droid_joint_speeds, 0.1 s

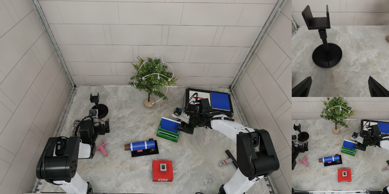R joints 12 98 60 -24 -38 -49, 357 -125 110, 24 67 -70, -94 33 -1, 39. L joints 3 94 22 50 5 1, 397 307 92, 93 -5 -37, -4 -100 2, 96. Camera -129 54 922, 65 -1 -76, 0 -100 1

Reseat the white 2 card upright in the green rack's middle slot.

[-0.02, 0.00, 0.00, -0.04, -0.03, -0.01, 0.65, 0.00, 0.00, 0.00, 0.00, 0.00, 0.00, 0.00]
